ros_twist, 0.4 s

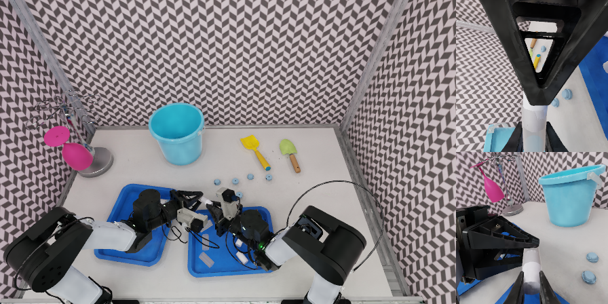R 279 1 126, 66 74 -13, 71 -67 -19, 16. L 313 41 121, 59 -77 -26, -33 6 -94, 22. Camera -124 -63 881, 64 1 -77, 0 -100 -1

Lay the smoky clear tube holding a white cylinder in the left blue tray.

right_twist: {linear: {x: 0.000, y: 0.000, z: 0.000}, angular: {x: 0.00, y: 0.00, z: 0.00}}
right_gripper: {position: 0.035}
left_twist: {linear: {x: 0.000, y: 0.000, z: 0.004}, angular: {x: 0.00, y: -0.01, z: 0.00}}
left_gripper: {position: 0.017}
